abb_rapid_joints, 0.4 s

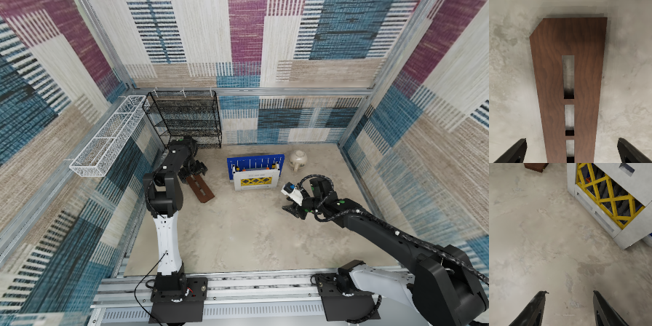R joints 20 72 39 -17 -25 -28, 279 -126 117, 40 61 -69, 84 -54 0, 46. L joints 1 136 121 -74 0 -34, 467 310 57, 1 1 -100, 57 -82 0, 91. Camera -46 56 799, 63 -1 -77, -3 -100 -1
T_ROB_R: MoveAbsJ [20.0,71.8,39.1,-16.8,-25.3,-27.9], vmax, fine, tool0;
T_ROB_R: g_MoveTo 45.6;
T_ROB_L: MoveAbsJ [0.8,136.0,121.2,-73.8,-0.4,-34.1], vmax, fine, tool0;
T_ROB_L: g_MoveTo 91.0;

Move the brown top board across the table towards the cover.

T_ROB_R: g_MoveTo 46.2;
T_ROB_L: MoveAbsJ [1.0,136.0,120.7,-74.3,0.1,-34.2], vmax, fine, tool0;
T_ROB_L: g_MoveTo 92.4;
